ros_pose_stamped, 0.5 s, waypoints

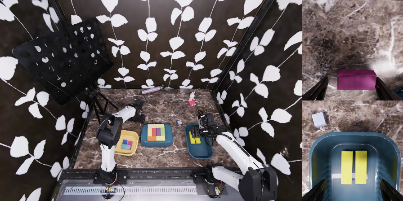R 248 -270 95, 36 3 -93, 0 -100 -3, 85. L 388 160 14, 19 -5 -98, -23 -97 1, 81. Camera -101 71 899, 62 -2 -78, -1 -100 2
right_pose: {position: {x: 0.2484, y: -0.2701, z: 0.0946}, orientation: {x: -0.983, y: 0.002, z: -0.184, w: 0.013}}
right_gripper: {position: 0.0850}
left_pose: {position: {x: 0.3876, y: 0.1600, z: 0.0142}, orientation: {x: 0.988, y: -0.116, z: 0.096, w: 0.015}}
left_gripper: {position: 0.0813}

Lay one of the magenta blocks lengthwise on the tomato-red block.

right_pose: {position: {x: 0.2483, y: -0.2701, z: 0.0943}, orientation: {x: -0.983, y: 0.002, z: -0.183, w: 0.013}}
right_gripper: {position: 0.0847}
left_pose: {position: {x: 0.3908, y: 0.1528, z: 0.0159}, orientation: {x: 0.987, y: -0.121, z: 0.100, w: 0.014}}
left_gripper: {position: 0.0809}
